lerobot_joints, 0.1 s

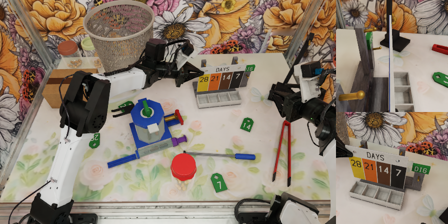R joints -28 52 37 -12 -48 -22, 299 -325 247, 88 37 -30, 39 -92 1, 51. L joints -29 142 110 9 53 18, 480 -120 151, 9 -97 -23, -100 -10 1, 4. Camera -123 -23 721, 60 3 -80, 0 -100 -3
{"right_j1.pos": -27.8, "right_j2.pos": 52.3, "right_j3.pos": 37.0, "right_j4.pos": -12.4, "right_j5.pos": -48.1, "right_j6.pos": -22.0, "right_grip.pos": 53, "left_j1.pos": -29.4, "left_j2.pos": 141.6, "left_j3.pos": 109.8, "left_j4.pos": 8.6, "left_j5.pos": 52.8, "left_j6.pos": 18.1, "left_grip.pos": 4}

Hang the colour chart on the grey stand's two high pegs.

{"right_j1.pos": -27.8, "right_j2.pos": 52.3, "right_j3.pos": 37.0, "right_j4.pos": -12.4, "right_j5.pos": -48.1, "right_j6.pos": -22.0, "right_grip.pos": 52, "left_j1.pos": -29.2, "left_j2.pos": 141.6, "left_j3.pos": 111.5, "left_j4.pos": 7.6, "left_j5.pos": 52.8, "left_j6.pos": 17.4, "left_grip.pos": 0}
